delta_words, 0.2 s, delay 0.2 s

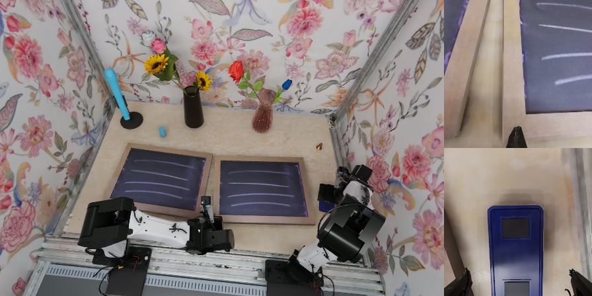R 457 925 389, 9 95 29, 96 0 -27, 89. L -15 910 306, 20 67 71, 97 -22 -6, 0. Camera 976, 2 83 56, 100 -2 0

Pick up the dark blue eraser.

R left 2 down 19 away 7 tipaway 1 ccw 1 close 1 L right 0
